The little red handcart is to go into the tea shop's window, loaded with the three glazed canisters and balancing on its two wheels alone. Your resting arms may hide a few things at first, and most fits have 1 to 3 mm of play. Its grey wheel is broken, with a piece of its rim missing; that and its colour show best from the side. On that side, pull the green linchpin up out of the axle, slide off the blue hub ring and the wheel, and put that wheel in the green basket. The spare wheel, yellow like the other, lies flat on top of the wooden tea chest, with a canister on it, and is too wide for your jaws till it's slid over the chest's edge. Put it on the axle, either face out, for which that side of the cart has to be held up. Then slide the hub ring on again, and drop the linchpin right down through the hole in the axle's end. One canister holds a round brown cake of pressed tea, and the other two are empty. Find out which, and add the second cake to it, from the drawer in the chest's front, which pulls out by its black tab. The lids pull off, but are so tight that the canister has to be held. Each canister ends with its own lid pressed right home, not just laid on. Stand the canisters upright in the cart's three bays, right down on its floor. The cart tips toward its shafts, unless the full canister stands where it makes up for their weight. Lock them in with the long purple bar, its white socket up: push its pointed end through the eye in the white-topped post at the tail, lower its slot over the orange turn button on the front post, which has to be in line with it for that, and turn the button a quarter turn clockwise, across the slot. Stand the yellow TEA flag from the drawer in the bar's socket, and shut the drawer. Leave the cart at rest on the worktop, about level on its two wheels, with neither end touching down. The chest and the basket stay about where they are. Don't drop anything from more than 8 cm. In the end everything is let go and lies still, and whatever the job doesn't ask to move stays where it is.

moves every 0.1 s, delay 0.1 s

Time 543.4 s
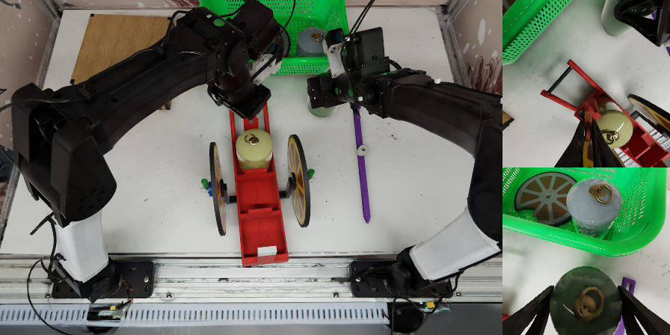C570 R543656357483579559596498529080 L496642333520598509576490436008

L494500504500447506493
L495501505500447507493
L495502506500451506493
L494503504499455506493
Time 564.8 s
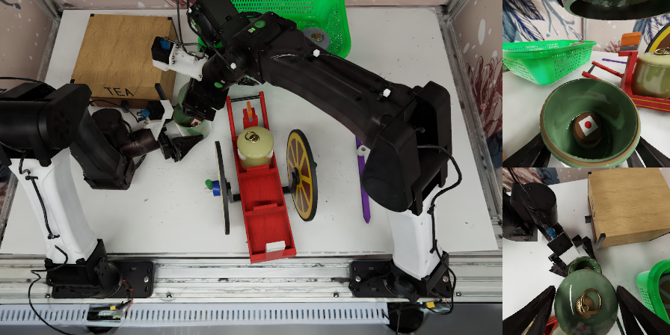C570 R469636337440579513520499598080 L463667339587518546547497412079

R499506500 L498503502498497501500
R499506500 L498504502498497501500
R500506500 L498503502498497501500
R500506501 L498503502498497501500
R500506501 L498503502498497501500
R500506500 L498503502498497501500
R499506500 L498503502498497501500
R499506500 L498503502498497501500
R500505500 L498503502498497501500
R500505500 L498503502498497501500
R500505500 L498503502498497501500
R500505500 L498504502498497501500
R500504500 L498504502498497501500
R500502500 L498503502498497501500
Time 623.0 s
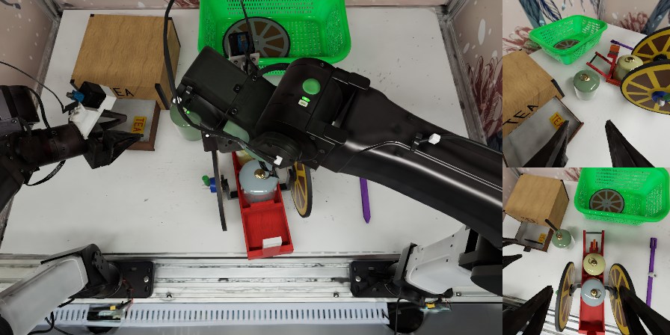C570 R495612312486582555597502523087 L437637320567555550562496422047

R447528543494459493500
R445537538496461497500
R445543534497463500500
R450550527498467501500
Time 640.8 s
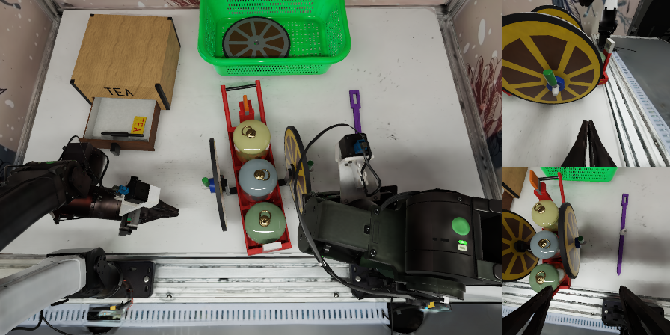C570 R537626281494585552600501509078 L463651278590541489491494401000

R539521547505500496477 L525508453500521490500
R526525551505497498500 L522506463500516491500
R515527555505494500500 L514501482500508493500
R507528559506492502500 L508498494498502495500
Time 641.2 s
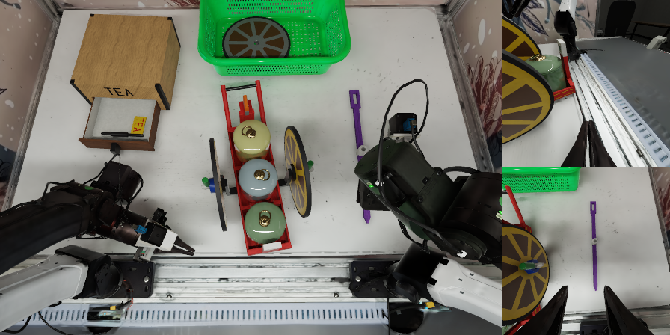C570 R557634295507582556600495495046 L471655262587536466464497407000

R501530562507491504500 L504496502497498497500
R498531565509491505500 L502497499496499498500
R496531565510491506500 L501497497495499499500
R495528565512493506500 L500497495495499499500
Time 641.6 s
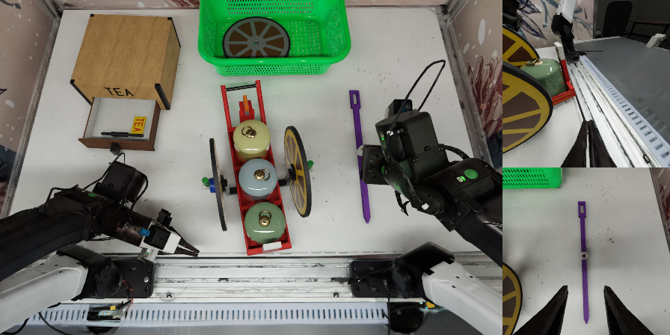C570 R564648309511583555599492493046 L472655263588534466464500407000

R493520560514494507500 L499498495495500499500
R492514555514495507500 L499499496497500499500
R491502541513495506500 L499499497
R491495530511495506500
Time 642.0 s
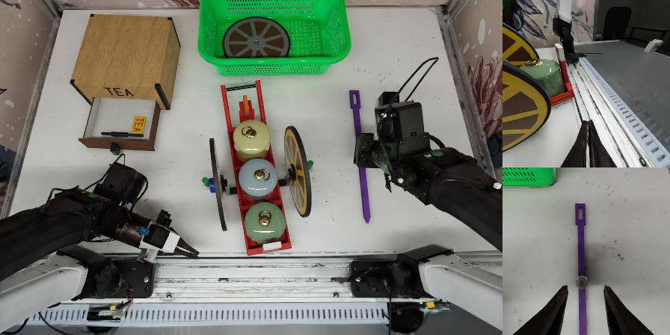C570 R566660322509581557600493494046 L472655262588532465464497407000

R491491520509496505500
R493494514506497504500
R494497509503497504500
R494499508502497503500
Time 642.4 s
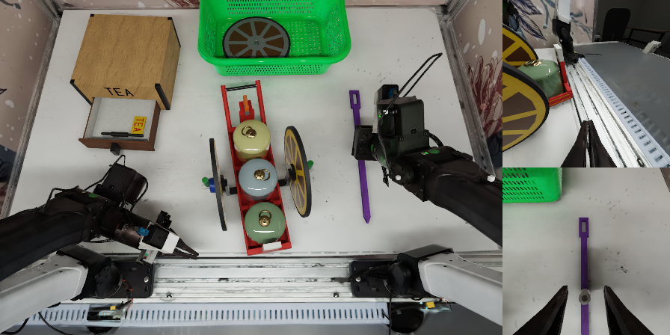C570 R565658326506577563600495496046 L472655261588532465464496407000

R496500506501498503500
R497500504
R498499503
R499498502
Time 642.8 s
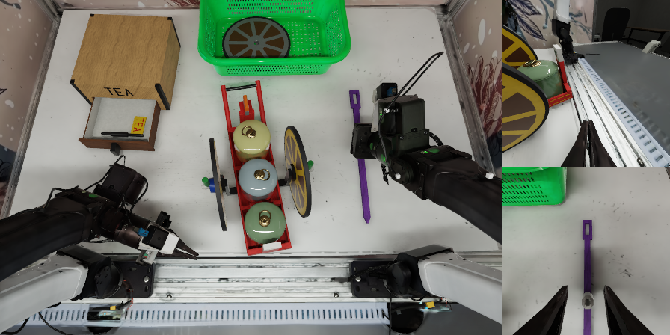C570 R564659328503577564600498498046 L472655261588532465464497407000

hold
hold
hold
R503510506
R504519511
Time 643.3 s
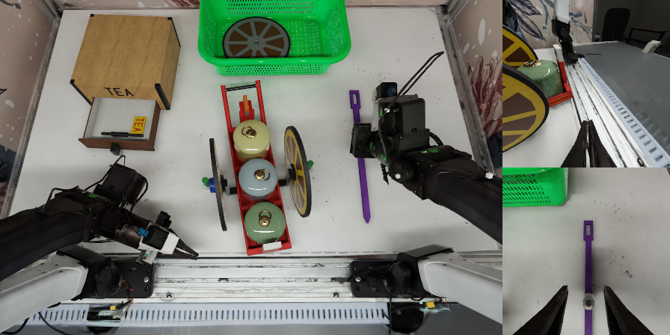C570 R564659328503577564600498498046 L472655261588532465464497407000

R504522511
R502519511
R501514511503500500500
R500512512503500500500
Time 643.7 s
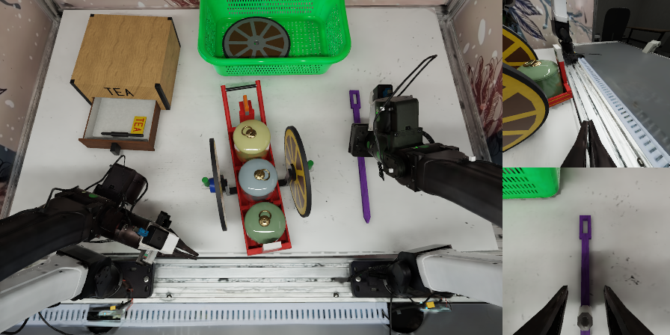C570 R565666331504578562600498497046 L472655261588532465464497407000

R500510509
R500508507
R500506506
R500507506
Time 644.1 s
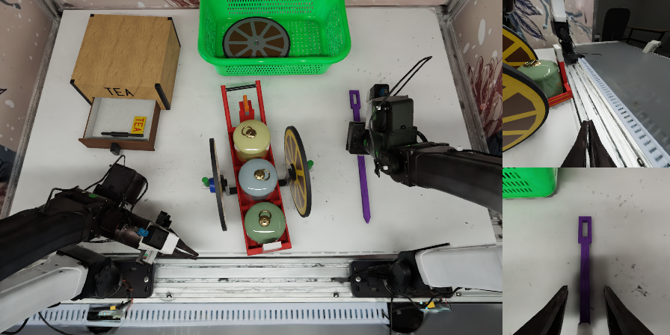C570 R565669334504577563600497497046 L472655261588532465464497407000

R500507506
R500507506
R500505506
R500501506
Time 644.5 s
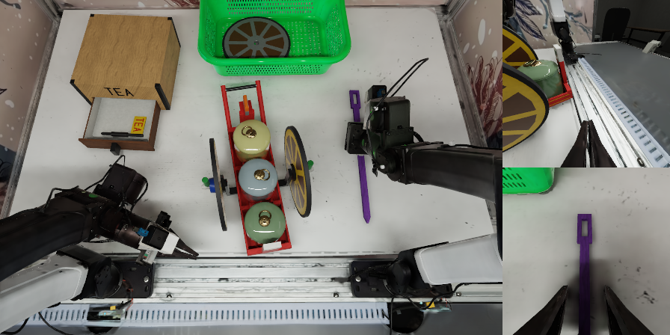C570 R566672335504578563600497497046 L472655261588532465464497407000

R500499505
R499498503
R499499503
R499499502
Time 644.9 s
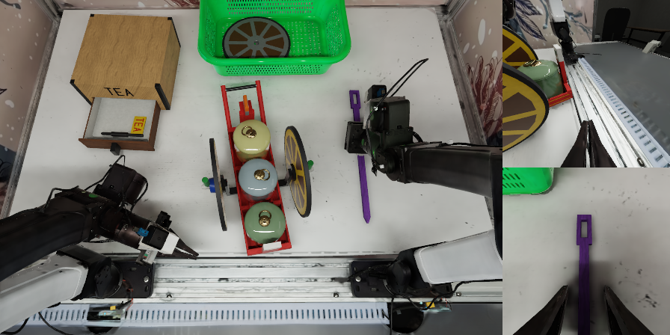C570 R566672336504577564600497497046 L472655261588532465464497407000

R499499502
R499499502
R499499502
R499499502
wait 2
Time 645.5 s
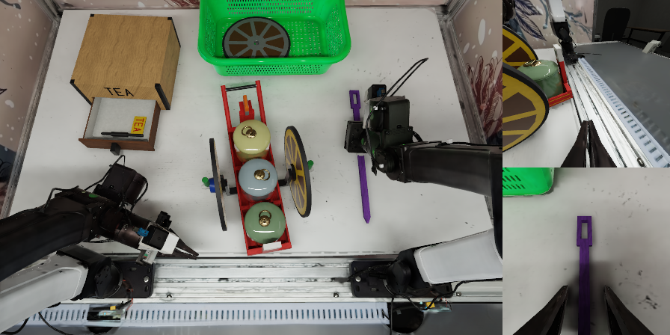C570 R566672336504577564600498497046 L472655261588532465464497407000

hold
hold
hold
R500500499500500500460
R500500499500500500460
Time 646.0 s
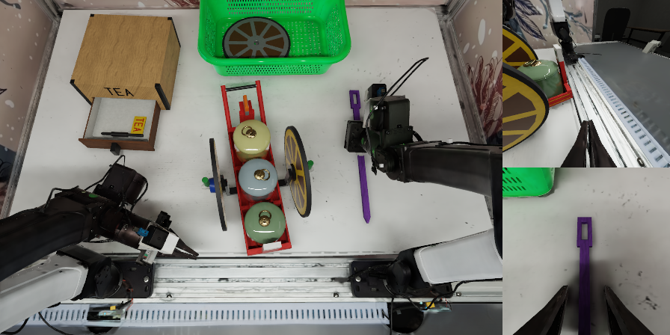C570 R566672337504577564600498497036 L472655261588532465464497407000

R500500499500500500476
R501501499500500500488
R501500499500500500488
R501500499500500500488
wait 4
R500484496
R500467492
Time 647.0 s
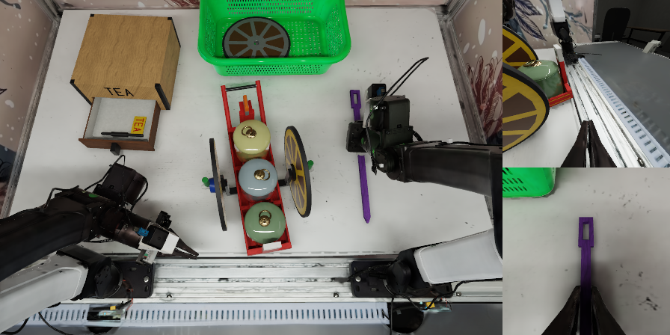C570 R565672337503577564600498497013 L472655261588532465464497407000

R496448490
R491437490
R485436488498500500490
R481442482495500499490
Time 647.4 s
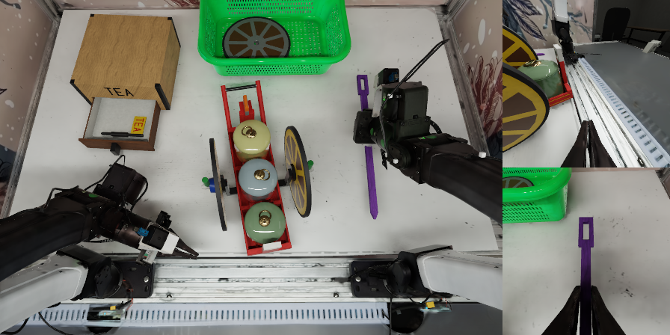C570 R564654337502572569600499498013 L472655261588532465464497407000

R482446479493501498490
R483446478492502497490
R482445478493502497490
R481444479494502497490
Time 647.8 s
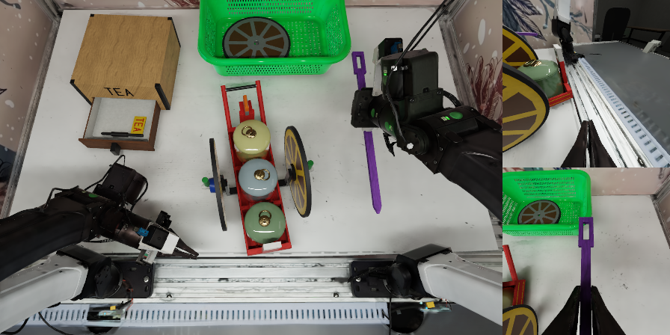C570 R555633335499572569600500502013 L472655261588532465464497407000

R475449479496502498490
R469453480497502497490
R459465482497502497490
R454474486497502496490
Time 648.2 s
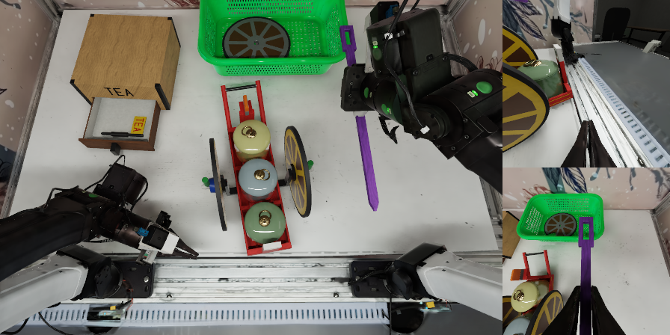C570 R542613332494571570600501507013 L472655261588532465464497407000

R451484489498502496490
R449488492500502496490
R447495496502502497490
R445499499504501498490
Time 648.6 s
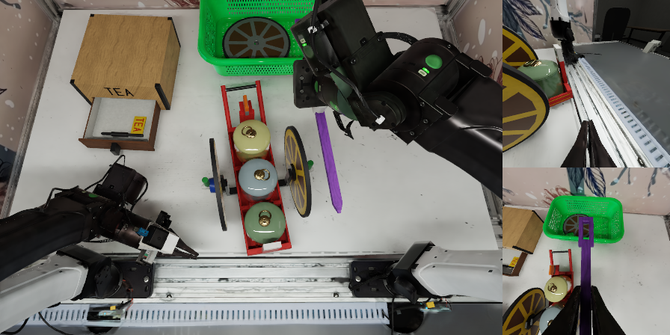C570 R522607329491572569599500513013 L472655261588532465464497407000

R444507502505501498490
R443511504506500499490
R448518506506500500490
R454523508507500501490
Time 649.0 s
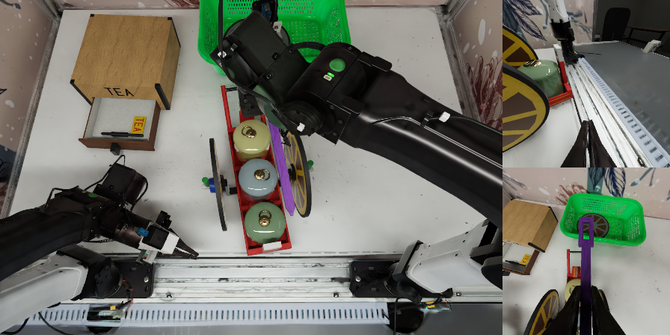C570 R502613328490572569598497518013 L472655261588532465464497407000

R470525507506502502490
R480526505506503502490
R491527500505503502490
R495528498504503501490
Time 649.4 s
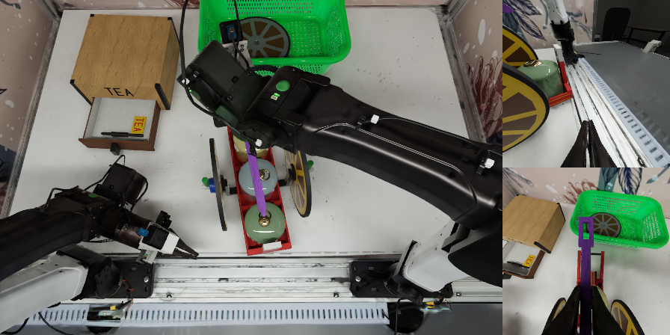C570 R492622330488570571598497520014 L472655261588532465464497407000

R497527496503503501490
R497524495503503501490
R498515497503503501490
R498507498503502500490
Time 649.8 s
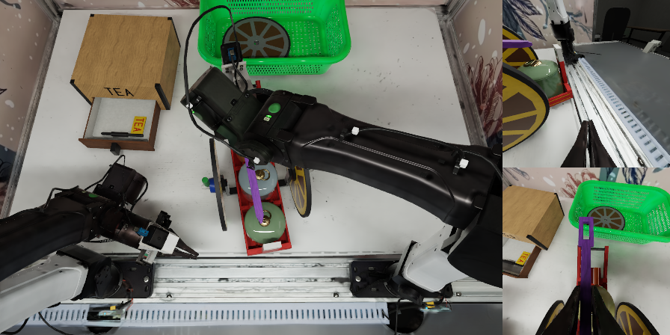C570 R492631328488570571598497519014 L472655261588532465464497407000

R499501500503503500490
R500501500503502499490
R501502499502502499490
R501503499502502498490
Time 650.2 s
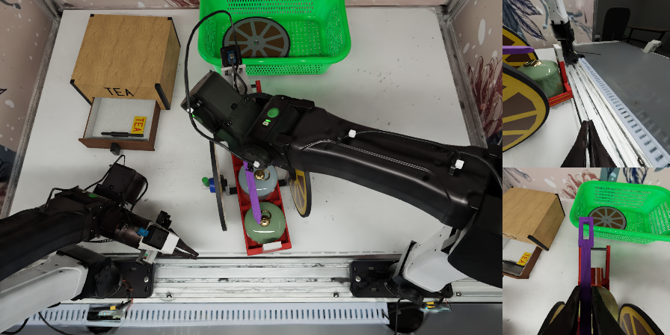C570 R491631328487568572598499519014 L472655261588532465464497407000

R502504498502502498490
R502504498
R502504499
R501502501
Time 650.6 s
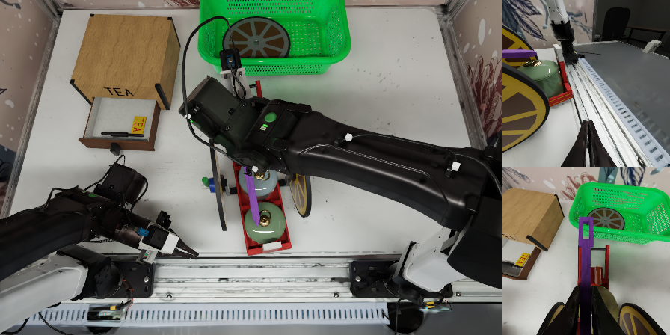C570 R491632328489567573598497518014 L472655261588532465464497407000

hold
hold
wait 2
R506499498 L517496495502494509500
R512498496500501501490 L533491489504488518500
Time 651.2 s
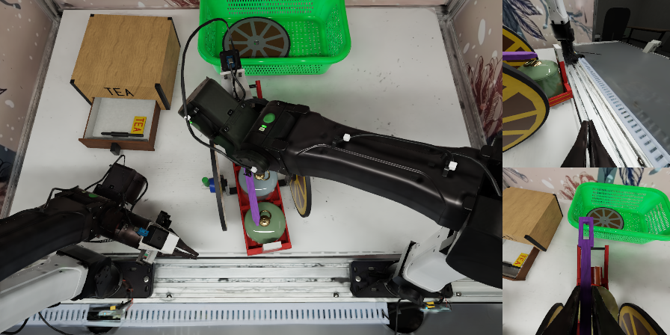C570 R491632328490567574598496517014 L472655261588533465464496407000

R516497494 L547487487505481523500
R518490493502501503490 L555487495499469528500
R513483494503501505490 L557493503496461525500
R510482495503501505490 L559488515500455516500
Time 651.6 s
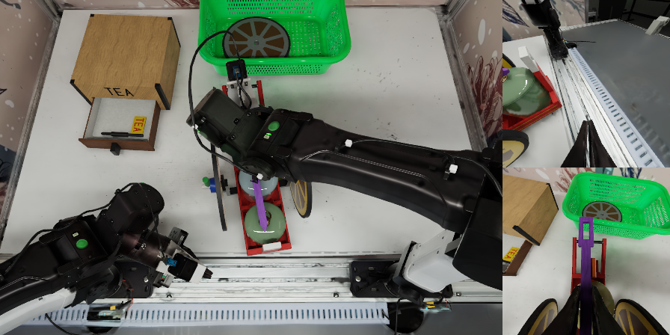C570 R495636326492568572598494517014 L481654251577554465459499409000

R506485495503501504490 L556488532502452502500
R504489494502501503490 L548494541502452492500
R503490494502500503490 L543494538503459485500
R501488496502500503490 L542491529503465479500
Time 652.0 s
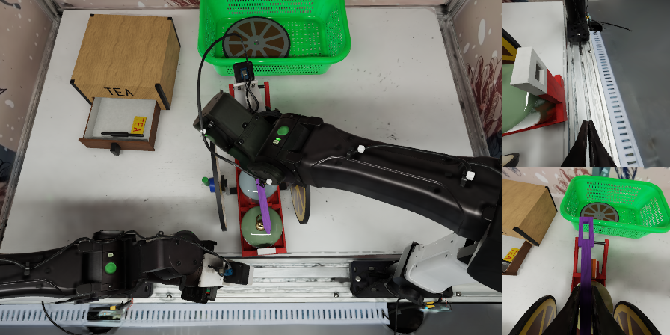C570 R497635324492568573599495516014 L493657252573568492492497400000

R502487497502500503490 L538488525503470477500
R501486498502500503490 L533485523503474477500
R501486498502500503490 L525477522502478479500
R501486498502500503490 L517474521502482481500
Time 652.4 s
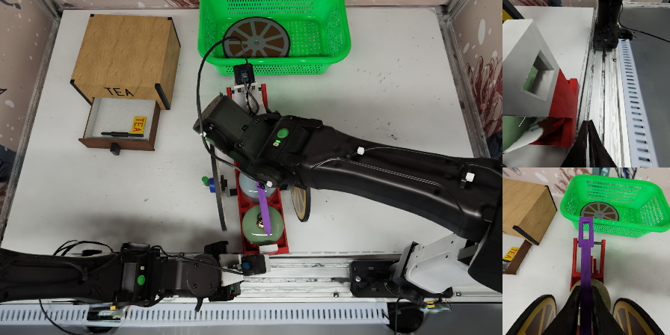C570 R497635324492567573599495516014 L501662257578562513516501401000

R501488499502500503490 L511476516501487485500
R501493499 L507482510501491489500
L504488506501494493500
R500502500 L503489505501496494500
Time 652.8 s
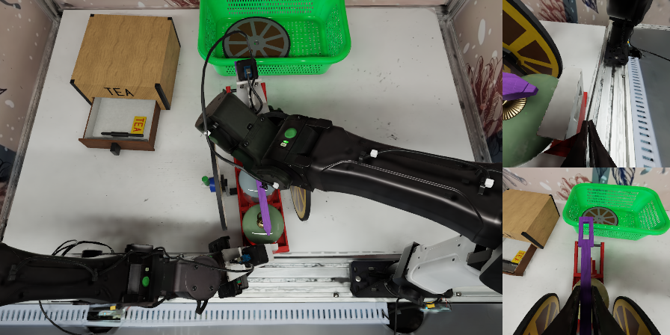C570 R497631324490565575599498516014 L504659260581554521526500403000

R500503500 L503490503501497494500
R500502500 L503490503501497494500
R500502500 L502491503501497495500
L501494501501498496500
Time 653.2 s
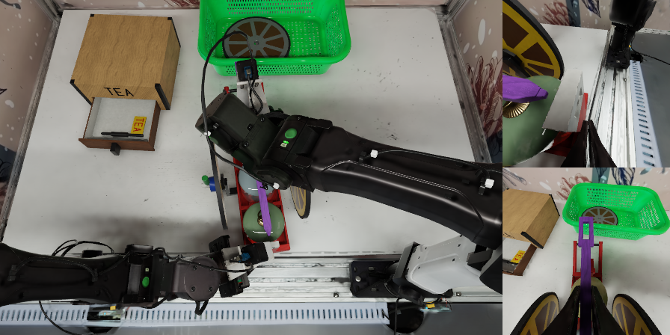C570 R497631324490566575599498516014 L505657261582552524528499404000

L499498500
hold
hold
hold
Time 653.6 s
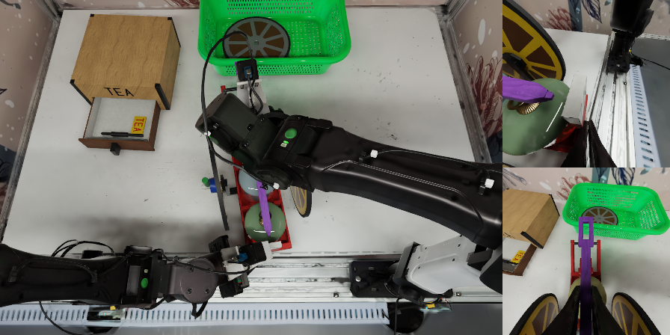C570 R498631324490566575599498516014 L505656261583549525530499404000

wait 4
R500503498499499499490
R500505496
R501505494
R501505492
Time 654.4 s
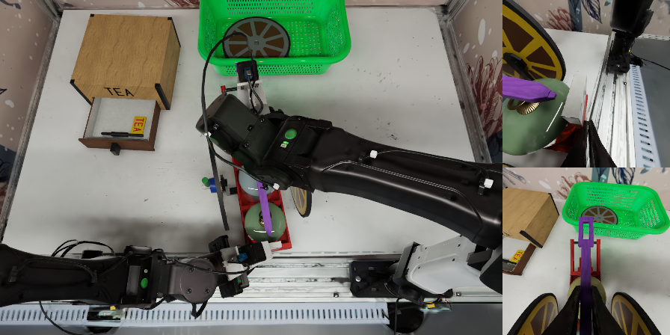C570 R498632323490566574599497516014 L505656261583549525530499404000

R500502492
R500499492
R501497491
R502496490
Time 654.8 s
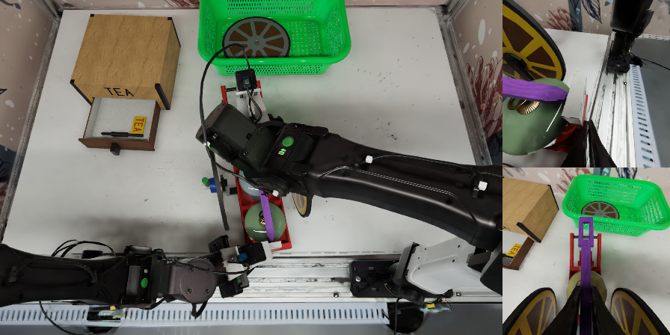C570 R498635321490567573598495517014 L505656261583549525530499404000

R503496489
R503496488500500501490
R504498487
R505499486
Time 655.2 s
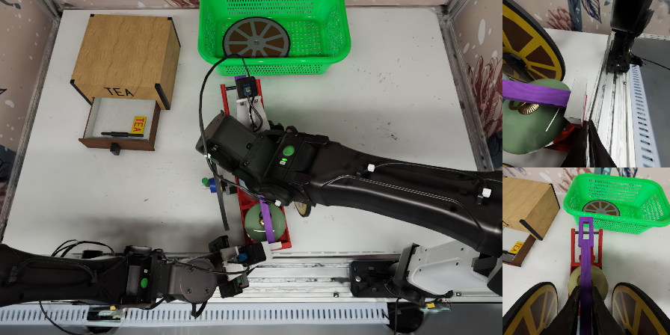C570 R498635318489567574598496518014 L505656261583549525529499404000

R507500485499501500490
R507501485
R507500489
R506500493
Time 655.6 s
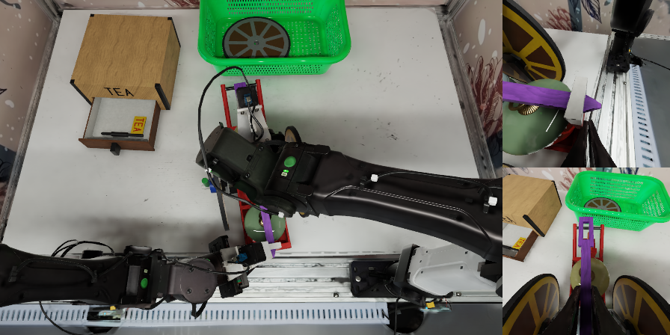C570 R498636314488567573598497518014 L505656261583549525529499404000

R506499496
R506499497
R505499497
R505499497
